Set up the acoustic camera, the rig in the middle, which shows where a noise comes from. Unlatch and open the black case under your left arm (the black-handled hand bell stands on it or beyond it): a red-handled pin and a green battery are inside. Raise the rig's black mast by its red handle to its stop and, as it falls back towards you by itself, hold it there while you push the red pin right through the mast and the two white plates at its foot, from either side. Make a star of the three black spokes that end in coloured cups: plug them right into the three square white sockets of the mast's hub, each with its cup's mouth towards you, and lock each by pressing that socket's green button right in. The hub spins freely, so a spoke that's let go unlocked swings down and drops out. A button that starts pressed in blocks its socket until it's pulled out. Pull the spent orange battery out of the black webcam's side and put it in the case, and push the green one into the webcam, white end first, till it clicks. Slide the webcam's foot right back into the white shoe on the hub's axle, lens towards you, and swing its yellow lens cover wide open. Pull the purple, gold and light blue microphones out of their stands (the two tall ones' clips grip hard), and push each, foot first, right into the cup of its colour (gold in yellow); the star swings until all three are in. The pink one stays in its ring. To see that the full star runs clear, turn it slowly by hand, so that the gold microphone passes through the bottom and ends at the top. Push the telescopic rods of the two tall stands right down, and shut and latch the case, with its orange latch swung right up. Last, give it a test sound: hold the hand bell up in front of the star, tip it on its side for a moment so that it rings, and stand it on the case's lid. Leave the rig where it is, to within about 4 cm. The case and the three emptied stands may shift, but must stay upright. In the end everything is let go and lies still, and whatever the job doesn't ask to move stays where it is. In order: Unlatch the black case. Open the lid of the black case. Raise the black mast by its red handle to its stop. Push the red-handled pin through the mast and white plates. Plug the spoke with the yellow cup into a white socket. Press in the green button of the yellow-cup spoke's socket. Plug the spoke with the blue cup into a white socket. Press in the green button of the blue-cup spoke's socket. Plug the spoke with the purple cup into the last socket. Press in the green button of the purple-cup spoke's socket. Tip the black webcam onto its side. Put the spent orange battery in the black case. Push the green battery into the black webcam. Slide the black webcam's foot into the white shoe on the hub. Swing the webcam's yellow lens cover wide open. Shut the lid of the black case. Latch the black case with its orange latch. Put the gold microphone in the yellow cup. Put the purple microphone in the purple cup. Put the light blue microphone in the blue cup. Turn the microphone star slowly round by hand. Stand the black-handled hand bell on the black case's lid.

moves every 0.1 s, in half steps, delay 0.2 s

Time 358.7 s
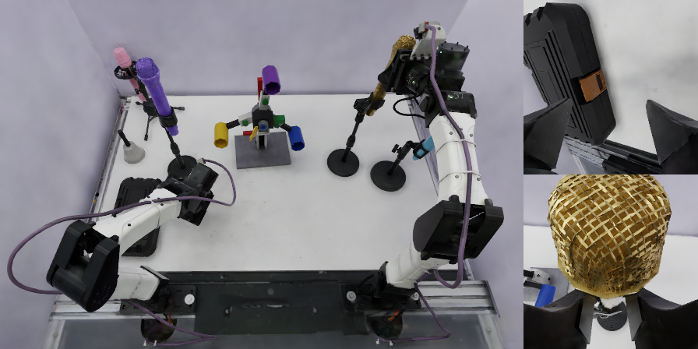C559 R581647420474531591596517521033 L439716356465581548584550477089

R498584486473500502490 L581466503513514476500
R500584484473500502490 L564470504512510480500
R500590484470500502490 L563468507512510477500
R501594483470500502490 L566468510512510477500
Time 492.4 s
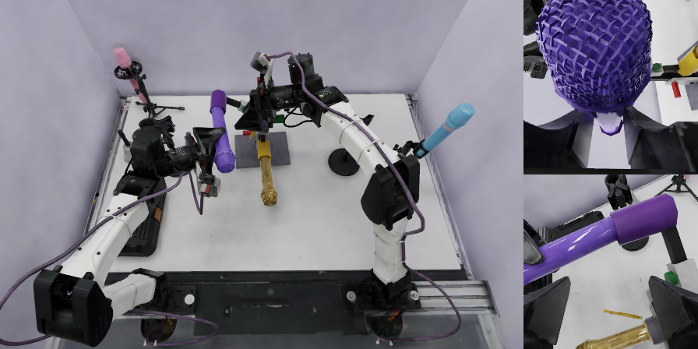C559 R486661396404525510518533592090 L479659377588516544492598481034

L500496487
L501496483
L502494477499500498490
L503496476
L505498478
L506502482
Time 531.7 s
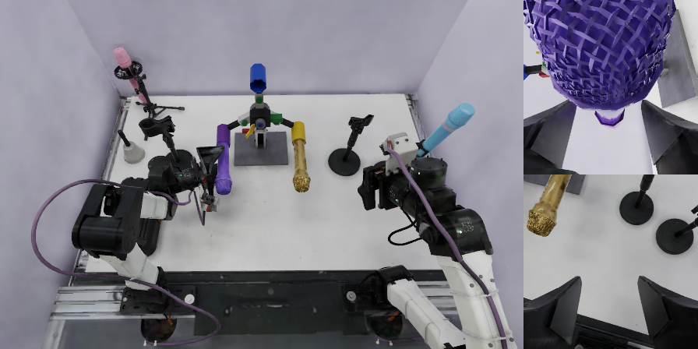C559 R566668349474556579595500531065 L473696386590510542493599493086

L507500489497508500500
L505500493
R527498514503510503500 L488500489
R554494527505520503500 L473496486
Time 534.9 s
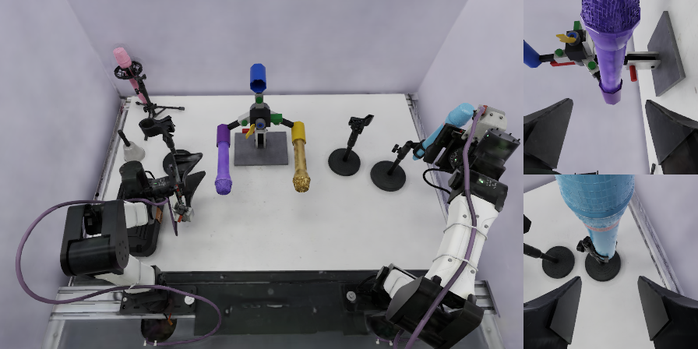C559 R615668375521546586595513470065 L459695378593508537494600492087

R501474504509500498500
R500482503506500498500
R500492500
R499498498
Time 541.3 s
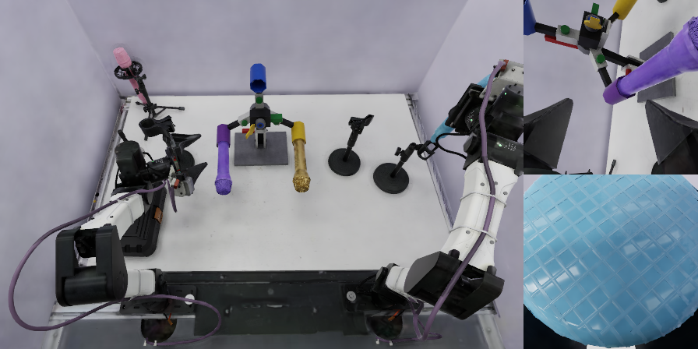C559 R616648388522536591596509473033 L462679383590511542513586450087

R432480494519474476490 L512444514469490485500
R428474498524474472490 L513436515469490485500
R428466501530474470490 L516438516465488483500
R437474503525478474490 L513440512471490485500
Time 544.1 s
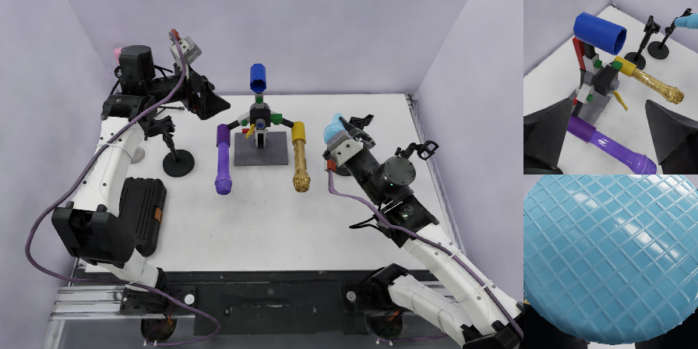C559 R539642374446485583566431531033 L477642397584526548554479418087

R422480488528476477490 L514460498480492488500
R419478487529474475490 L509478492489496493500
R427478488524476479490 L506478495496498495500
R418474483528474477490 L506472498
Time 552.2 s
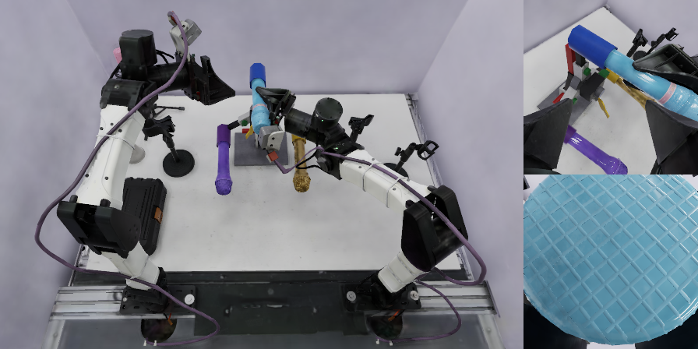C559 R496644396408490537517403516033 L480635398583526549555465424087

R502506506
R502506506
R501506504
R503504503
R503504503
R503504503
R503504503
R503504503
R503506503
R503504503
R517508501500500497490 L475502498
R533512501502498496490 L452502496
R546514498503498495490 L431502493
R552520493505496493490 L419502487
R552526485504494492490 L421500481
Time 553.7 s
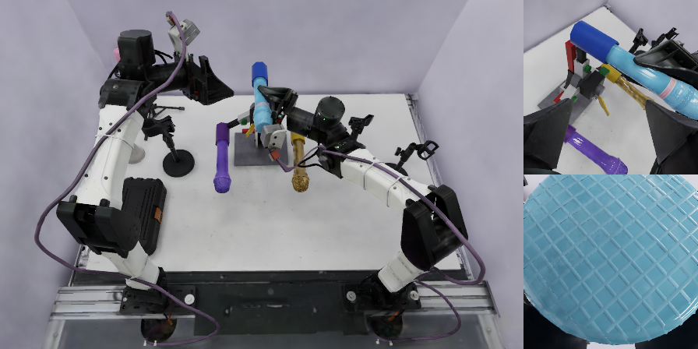C559 R499644398408490537517403515033 L476636399583527550556464426087

R552528485506494492490 L426496474503508500500
R550532484505494490490 L454492473503510500500
R547534484505494490490 L477488475506510500500
R547536484505496490490 L498484479507510499500
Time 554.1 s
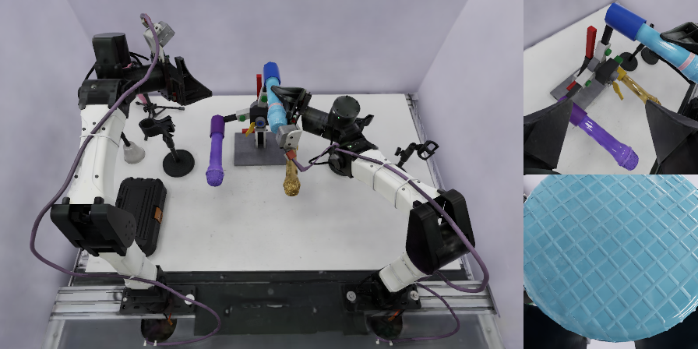C559 R507646397407491535515402514033 L463637399581528551559463428087

R547540484505496490490 L501486483507510499500
R545542483505498490490 L501486486506508498500
R543544482505498490490 L501486486504508499500
R540548482504498492490 L502486487504506499500
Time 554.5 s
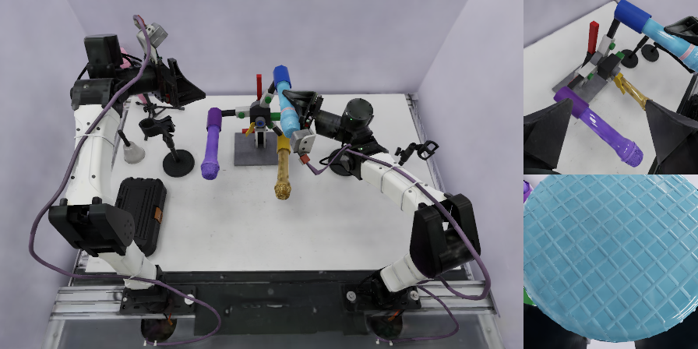C559 R514649397406493533512401512033 L462637397582528550557463427087

R538548483504498492490 L501488492
R535550483504498492490 L499492496
R534554482504500492490 L499496498
R531558481502500490490
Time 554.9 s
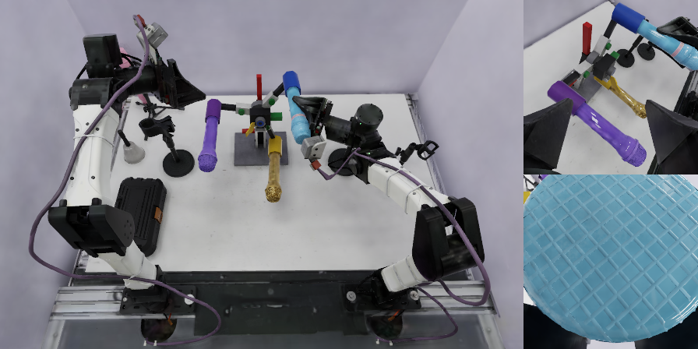C559 R520654396406495533509401510033 L463636396584527548555464424087

R529560481502500490490 L497498503
R526560481502500490490
R523562481502500490490
R521566482501500492490 L497502503
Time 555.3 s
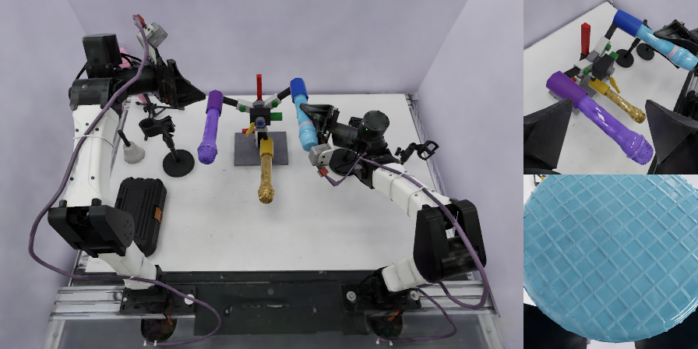C559 R525660395406497533506401509033 L463635396584526548554465424087

R519566482501500492490 L498504501
R516568481501500492490 L498504501
R513570481501500492490 L498504501
R507572481501500492490
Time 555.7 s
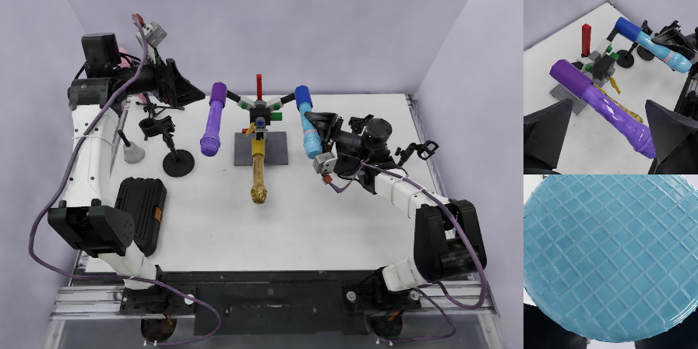C559 R529667394406500534503400508033 L463635396584526548555465424087

R506574482501500492490
R504578483499500490490
R501580483498500491490
R496582483497500490490
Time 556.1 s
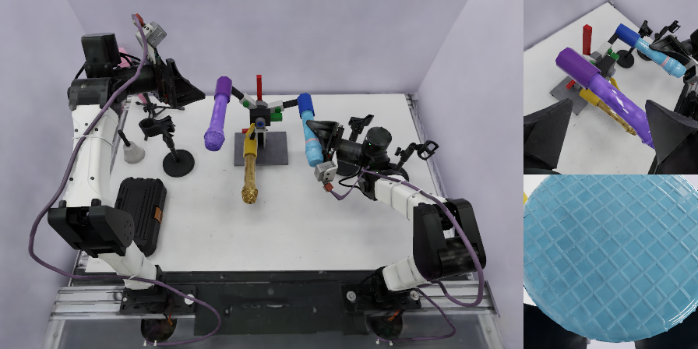C559 R530673393406501535501400505033 L463635396584526548555465424087

R492582481495500491490
R489580481495502491490
R485580482495502491490 L500504503
R483580483497504490490 L500504503
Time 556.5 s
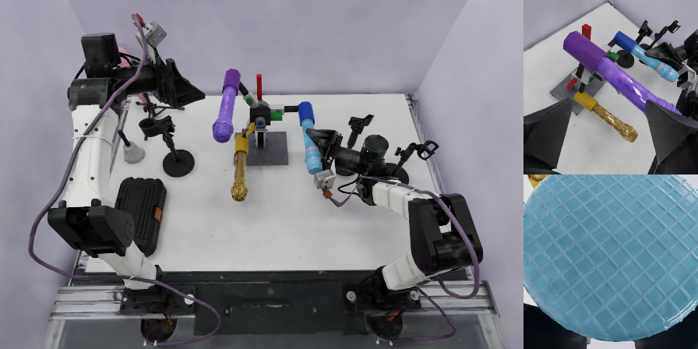C559 R531681392407504535498400505033 L463635396584526548555465424087

R479576484497504490490 L500504503
R477570485498506488490 L500504503
R476566487499506490490 L500504503
R471560488502506490490 L500504503
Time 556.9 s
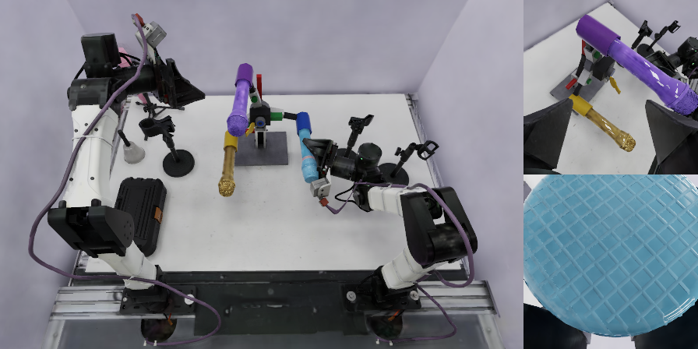C559 R529691390407508535495400508033 L463635396584526548555465424087

R471556488502506490490
R470550489504508492490
R470544489505508493490
R468540490506510495490
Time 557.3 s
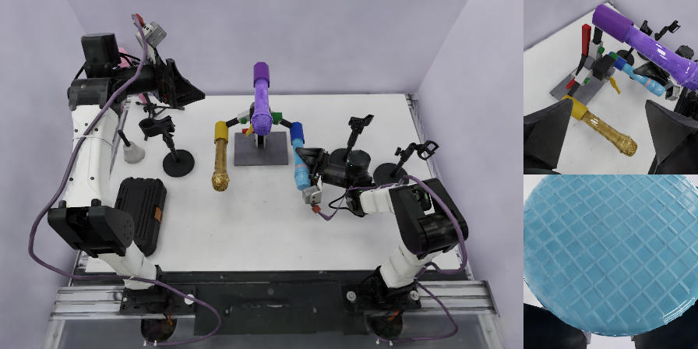C559 R524699388407512535491401511033 L463635396584526548555465424087

R467538492507510496490
R468532493507512499490
R468526496507512499490
R466520494506512500490
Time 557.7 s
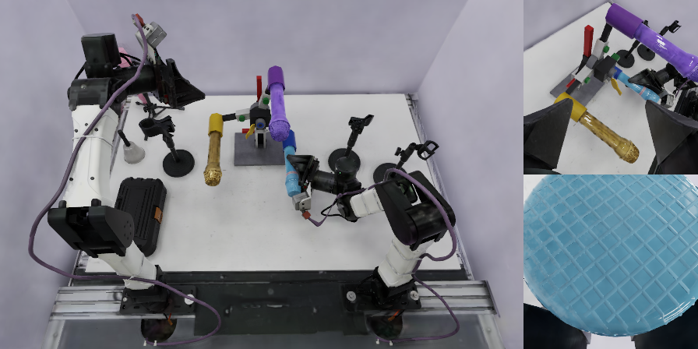C559 R517706387407514535489401511033 L462635396583527548555465424087

R464518494504510502490
R461516494501508502490
R459516495500508503490
R455514496497506503490
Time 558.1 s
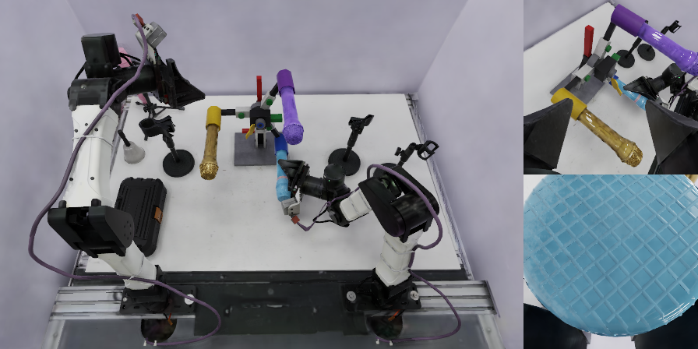C559 R512710386408514538489401509033 L462635396583527548555465424087

R452512496
R449508496497502503490
R449506496497498503490
R448502497
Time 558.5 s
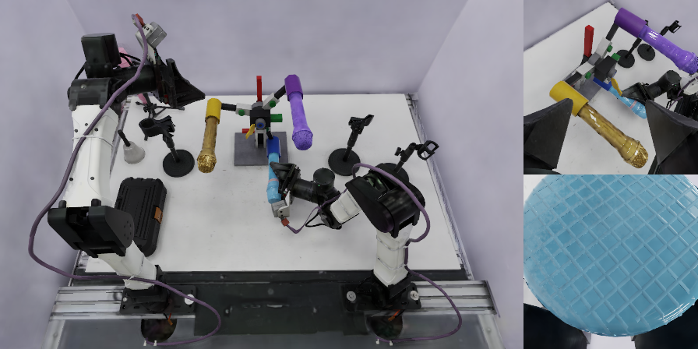C559 R505712385409514539489401510033 L462635396583527548555465424087

R446500495497496503490
R445496494498494501490
R446494495501494502490
R446490495503494503490
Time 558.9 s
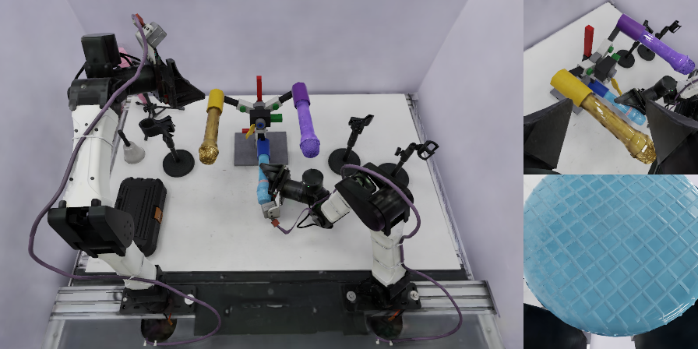C559 R497713385408513536490401510033 L462635396583527548555465424087

R444486495504494505490
R445482497504496507490
R445478497502498509490
R448474497503502510490
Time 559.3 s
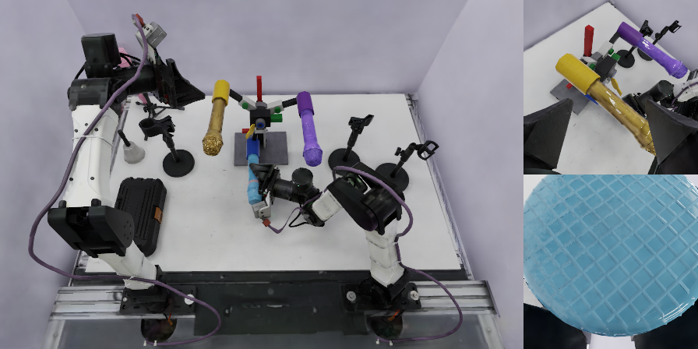C559 R489712385406512533491401509033 L462635396583527548555465424087

R451472497503504513490
R452468499502504514490
R455464499503504516490
R456462501501504517490
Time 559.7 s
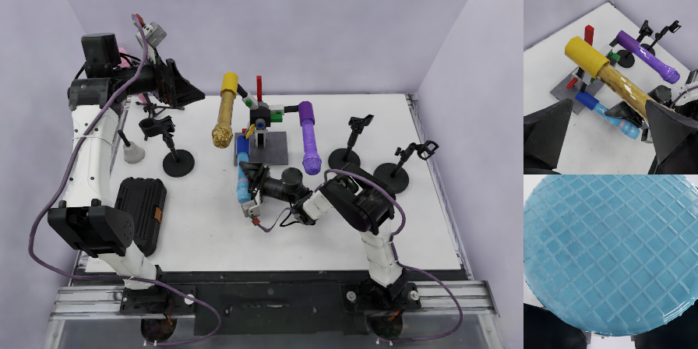C559 R481709385406507533495400507033 L462635396583527548555465424087

R459460501501506517490
R470468499502504514490
R474468501502504514490
R479470500500504513490
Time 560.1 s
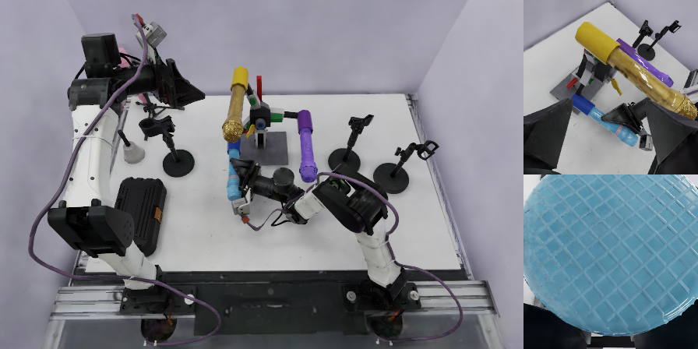C559 R475705385406501534502400507033 L462635396583527548555465424087

R477466501503504513490
R482472500502504512490
R486476499502504509490
R489478499502504509490
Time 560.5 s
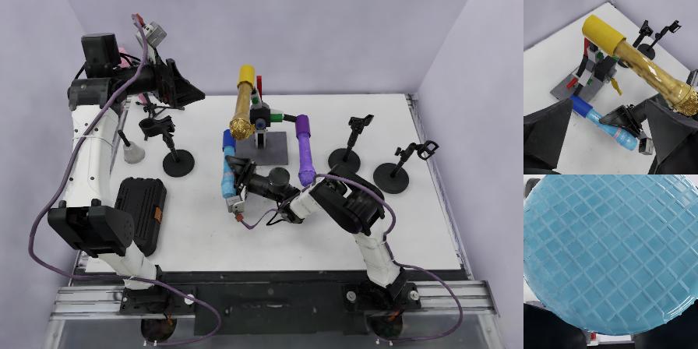C559 R472702386406497534506400507033 L462635396583527548555465424087

R486476499502504509490
R484472500503504510490
R484472500502504512490
R489476499502504509490
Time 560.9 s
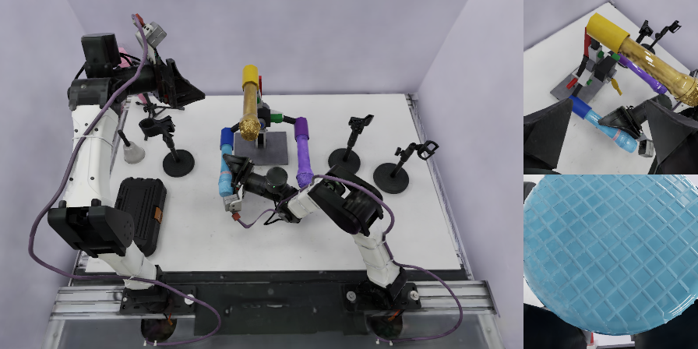C559 R470700386406494535508401507033 L462635396583527548555465424087

R492484499501504507490
R496488498502504506490
R496490498
R497490497
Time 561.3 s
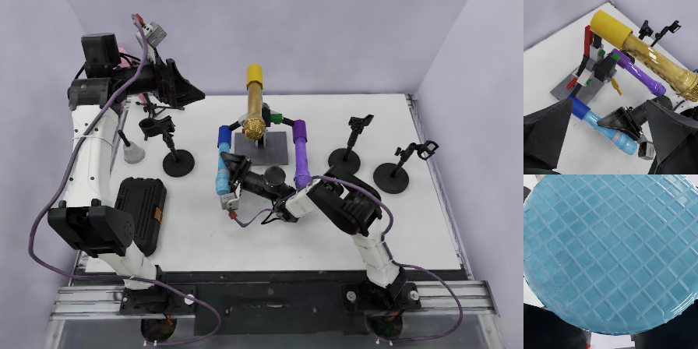C559 R469699386407492535511401507033 L462635396583527548555465424087

R497490497
R499490498
R499490498
R499492498
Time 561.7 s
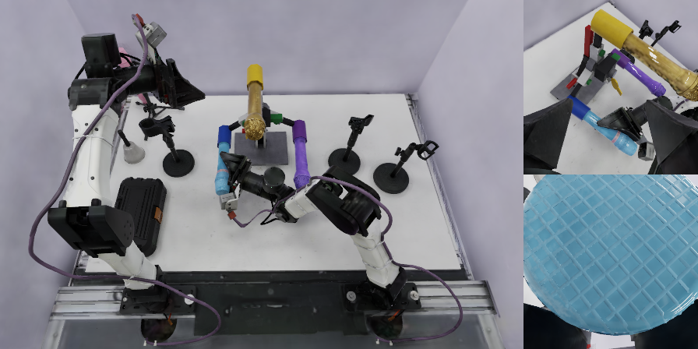C559 R469698386407492537512401507033 L462635396583527548555465424087

R499492498
R499492498
R499492498
R499492498
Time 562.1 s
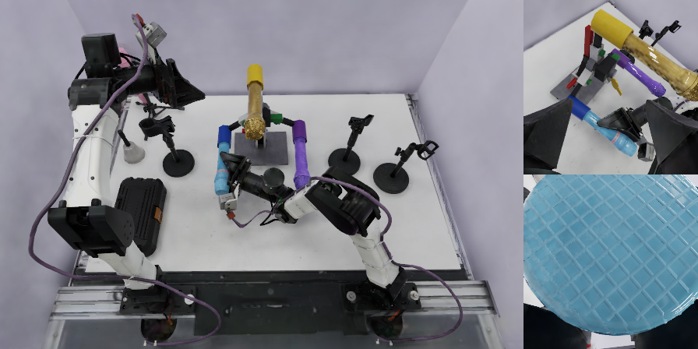C559 R469698386408491537512401506033 L462635396583527548555465424087

R499492498
R500494497
R500494497
R500494497
R500494497
R500496497
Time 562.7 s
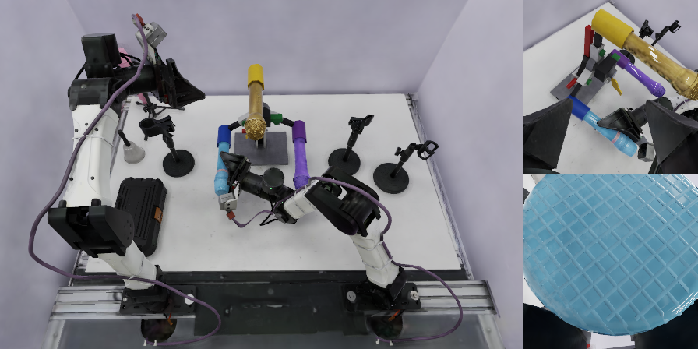C559 R469698386408491537513401506033 L462635396583527548555465424087

R500498500
R500498500
hold
R499500498500498500540 L500500500500500500462
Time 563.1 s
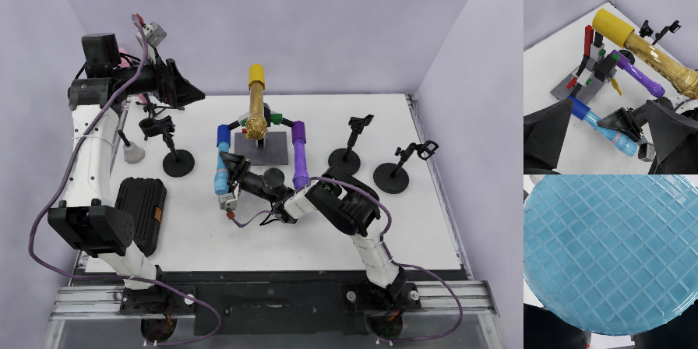C559 R469698386408490537513401506033 L462635396583527548555465424087

R500500500500498500540 L502500499500500500462
R500498500500498500540 L500500500500500500472
R499504498497498497521 L500500500
R497506497497498497516
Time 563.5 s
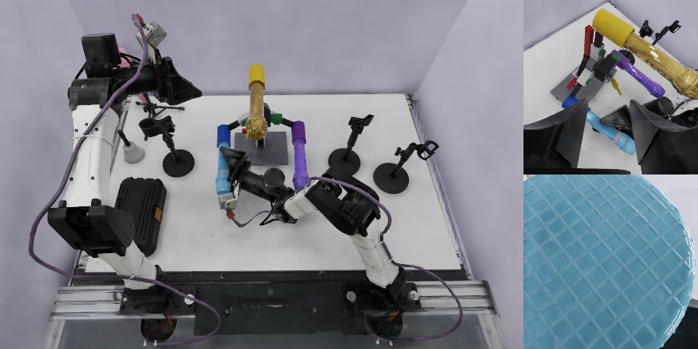C559 R469697386408489538514401505072 L462635396583527548555465424050

R499508498497498497511
R499506498
R499506498
R499506498
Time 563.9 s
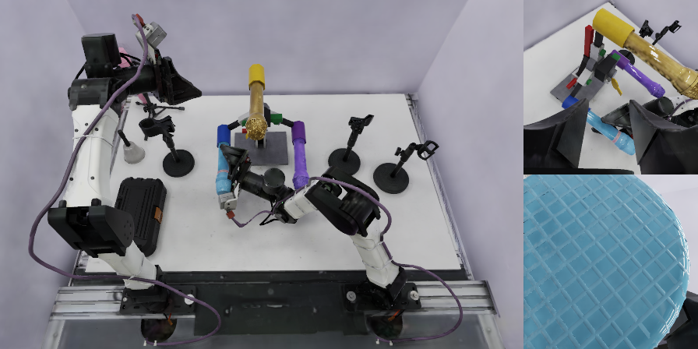C559 R469697386408489538514401505088 L462635396583527548555465424050

R499506498
R503500482 L478518495501492504500
R507492465 L454538492502484506500
R511486448 L432554487502476509500
R511488451 L440522485511478509500
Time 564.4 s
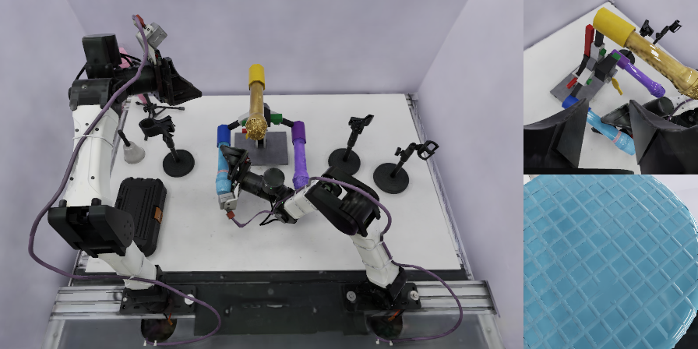C559 R469697386408490538513401506088 L461640396583529549556462427050

R510484447 L442502481522480513500
R510488444 L443500482524480516500
R517490439 L431520480520476517500
R514488452 L440514488517480514500
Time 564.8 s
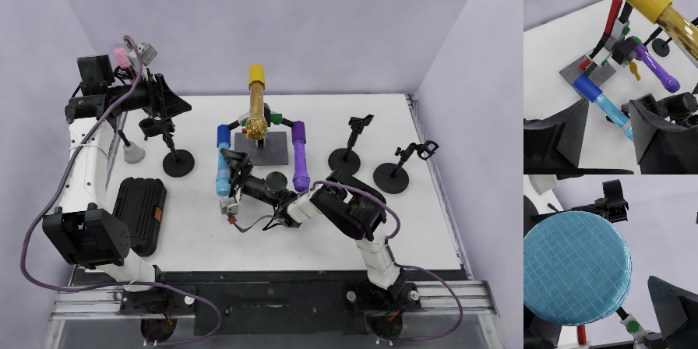C559 R470696380407491537512401506088 L452648394576532557565462435050

R513480450 L440516491517480514500
R517480449 L440520491519480516500
R521482441 L429532487517476517500
R516480450 L443516491517480517500
